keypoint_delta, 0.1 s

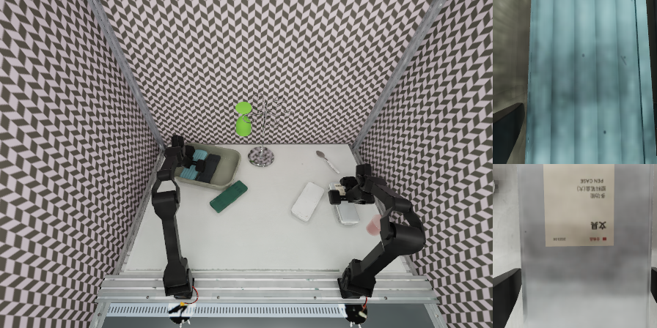R 452 837 468, -1 97 26, 100 0 1, 86. L -296 842 690, 10 88 46, 97 1 -25, 86. Camera 877, 0 77 64, 100 1 0

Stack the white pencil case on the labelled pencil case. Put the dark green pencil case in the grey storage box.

R500500500500500500500500500 L500499500500501500500499500
